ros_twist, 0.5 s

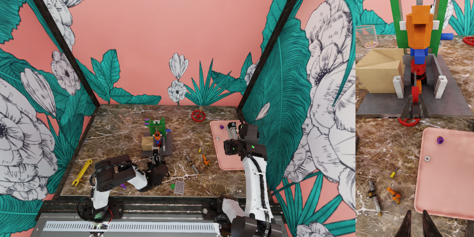R 266 -326 221, 56 10 -82, 17 -99 0, 16. L 297 53 58, 98 8 -19, 8 -100 0, 9. Camera -122 -60 910, 63 -1 -78, 1 -100 2

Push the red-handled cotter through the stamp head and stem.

right_twist: {linear: {x: 0.000, y: 0.000, z: 0.000}, angular: {x: 0.00, y: 0.00, z: 0.00}}
right_gripper: {position: 0.017}
left_twist: {linear: {x: 0.000, y: 0.000, z: 0.000}, angular: {x: 0.00, y: 0.00, z: 0.00}}
left_gripper: {position: 0.000}
